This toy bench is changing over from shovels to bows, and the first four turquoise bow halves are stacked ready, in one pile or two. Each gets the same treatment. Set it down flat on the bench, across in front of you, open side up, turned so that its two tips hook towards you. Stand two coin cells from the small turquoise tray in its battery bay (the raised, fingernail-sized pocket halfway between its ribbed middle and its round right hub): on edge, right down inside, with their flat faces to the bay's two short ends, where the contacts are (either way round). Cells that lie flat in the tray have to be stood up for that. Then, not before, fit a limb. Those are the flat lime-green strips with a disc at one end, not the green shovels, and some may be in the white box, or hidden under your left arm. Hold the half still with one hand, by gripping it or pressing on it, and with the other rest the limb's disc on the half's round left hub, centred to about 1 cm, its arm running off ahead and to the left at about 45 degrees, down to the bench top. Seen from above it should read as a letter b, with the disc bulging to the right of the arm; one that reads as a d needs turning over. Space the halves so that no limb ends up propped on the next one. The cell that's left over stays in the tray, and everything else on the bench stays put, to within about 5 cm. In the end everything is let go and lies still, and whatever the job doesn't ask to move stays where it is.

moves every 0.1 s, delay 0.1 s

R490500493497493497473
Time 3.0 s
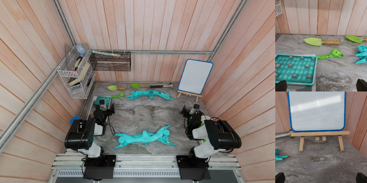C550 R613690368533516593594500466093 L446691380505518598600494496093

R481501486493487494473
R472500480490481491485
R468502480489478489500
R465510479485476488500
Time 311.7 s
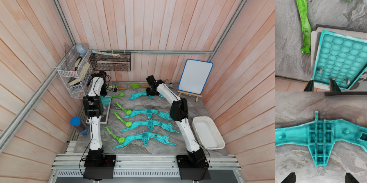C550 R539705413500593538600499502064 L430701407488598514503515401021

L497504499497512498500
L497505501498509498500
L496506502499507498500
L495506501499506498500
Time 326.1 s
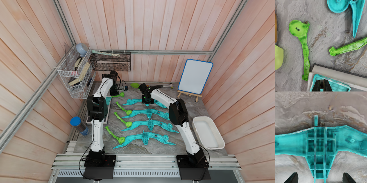C550 R531710392506595530600495495057 L463696404505597523519522404004

R540473499504486504500 L545504503505484489500
R536470506506484507500 L545503504505484489500
R531470507507483507500 L544503505506484489500
R528472505507481508500 L545504504506483489500
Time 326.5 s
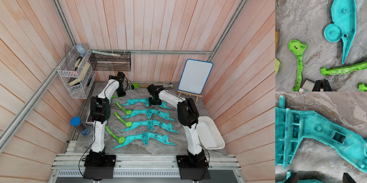C550 R547709389504596528600494507057 L478696403510595528533523409004

R528474503507480507500 L545505504505483489500
R529475502507481507500 L545504506506483489500
R529474503507481507500 L544505506506483489500
R529474503507480507500 L543508505506483489500
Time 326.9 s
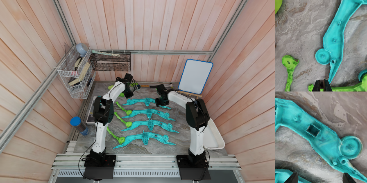C550 R560708387498596529597496523057 L493697401515593533547523415004

R528474502507480507500 L541507506506483490500
R529475501506480507500 L541506508507483490500
R529476500506479506500 L541506509507482490500
R529477499506479506500 L540510509507482491500
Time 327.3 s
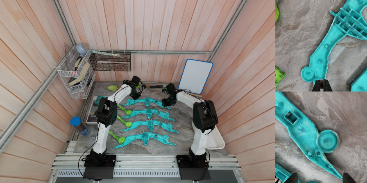C550 R570706386491595528593498536057 L506697400519591538558521421004

R529478497506479506500 L541514508506482491500
R529478496506479506500 L541520508505482492500
R528478495506479506500 L540525509504483492500
R516479495505484506500 L540530510504482492500
